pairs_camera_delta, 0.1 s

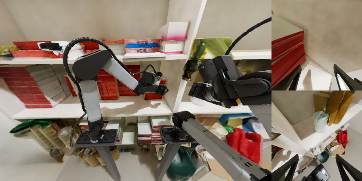R 340 21 371, 51 9 85, 79 33 -51, 93. L 200 -10 570, 81 3 59, 56 25 -79, 79. Camera 443, -2 -86 -50

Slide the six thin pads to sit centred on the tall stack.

L: position x=-28 y=-4 z=+0 rotation rx=-5.6 ry=-4.1 rz=-7.7 grip=+1
